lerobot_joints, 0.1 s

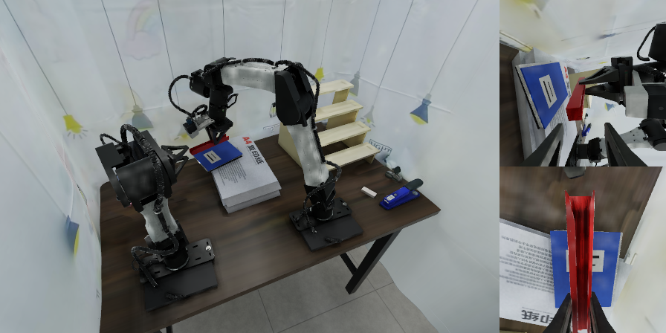R joints 35 116 109 -78 -10 -75, 318 30 157, -2 20 -98, 94 34 5, 18. L joints 17 76 15 44 77 -61, 270 140 165, 49 -87 -6, -15 -16 98, 44. Camera -376 142 678, 69 -24 -68, -34 -94 -1
{"right_j1.pos": 34.7, "right_j2.pos": 115.6, "right_j3.pos": 109.3, "right_j4.pos": -77.6, "right_j5.pos": -10.1, "right_j6.pos": -74.6, "right_grip.pos": 19, "left_j1.pos": 16.7, "left_j2.pos": 75.8, "left_j3.pos": 14.8, "left_j4.pos": 44.2, "left_j5.pos": 77.2, "left_j6.pos": -61.5, "left_grip.pos": 47}

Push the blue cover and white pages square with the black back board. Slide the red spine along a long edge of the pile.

{"right_j1.pos": 34.4, "right_j2.pos": 118.1, "right_j3.pos": 113.8, "right_j4.pos": -83.0, "right_j5.pos": -13.0, "right_j6.pos": -76.1, "right_grip.pos": 0, "left_j1.pos": 17.2, "left_j2.pos": 74.2, "left_j3.pos": 13.9, "left_j4.pos": 41.6, "left_j5.pos": 76.4, "left_j6.pos": -73.1, "left_grip.pos": 48}
